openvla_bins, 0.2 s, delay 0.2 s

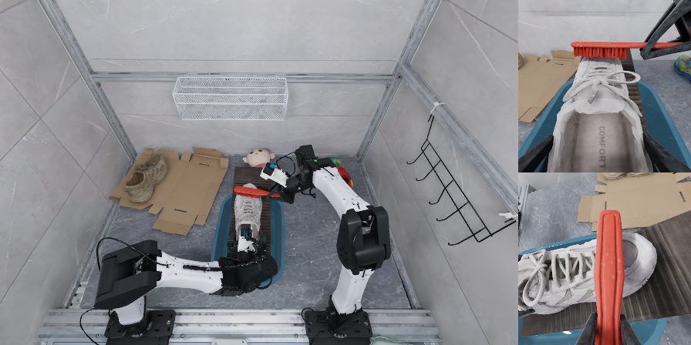R 37 81 859, -75 38 55, 22 -64 74, 19. L -39 200 816, -1 -59 81, 100 -1 1, 77. Camera 899, 1 -65 -76

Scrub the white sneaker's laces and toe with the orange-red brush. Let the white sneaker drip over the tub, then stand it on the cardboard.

129 138 127 122 128 129 0 128 128 128 128 128 128 99
